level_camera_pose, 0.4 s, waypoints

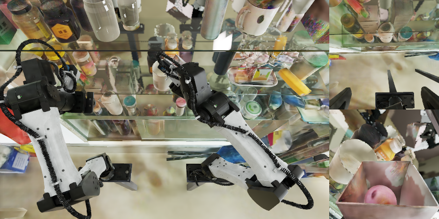R 64 509 423, -13 41 90, 61 -69 40, 61. L -299 547 319, 0 88 47, 100 1 -3, 94. Camera 951, 0 88 47, 100 0 0
R516627356487541590561431540061 L425637330500588547600501497094

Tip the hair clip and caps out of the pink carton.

R518628357491541591560429538059
